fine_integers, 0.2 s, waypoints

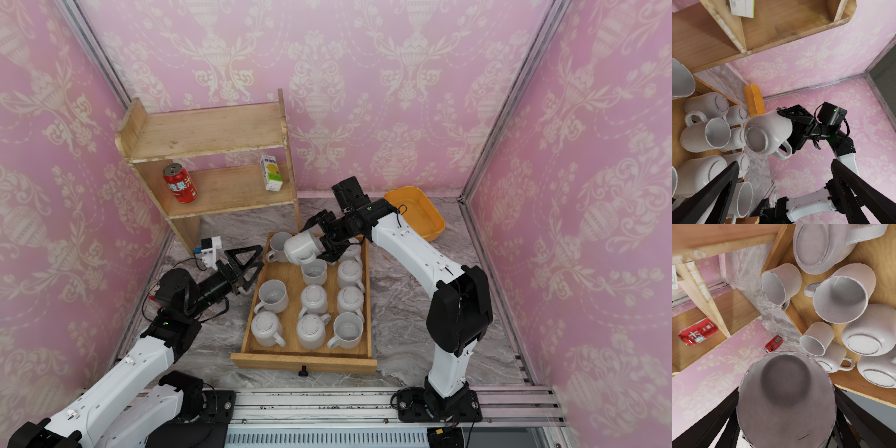R 343 11 241, 13 72 -68, -60 -49 -63, 77. L 274 138 272, 69 -72 -2, -17 -19 97, 95. Camera -125 -55 890, 63 0 -77, 0 -100 -1
34269,1128,24068,-21819,8083,1719,7746,27376,13757,27231,15922,4094,7874,9471

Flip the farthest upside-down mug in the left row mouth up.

34513,2281,24058,-23556,6082,-255,6236,25847,14672,23125,18064,5312,7247,9480
